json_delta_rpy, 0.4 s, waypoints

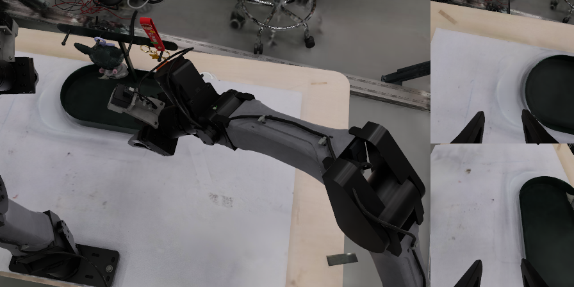R 248 218 115, 1 77 -64, 100 -3 -1, 46. L 327 478 119, 52 11 -85, 21 -98 0, 45. Camera -87 7 827, 43 7 -90, 17 -99 0

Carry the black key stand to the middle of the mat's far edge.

{"done": true}
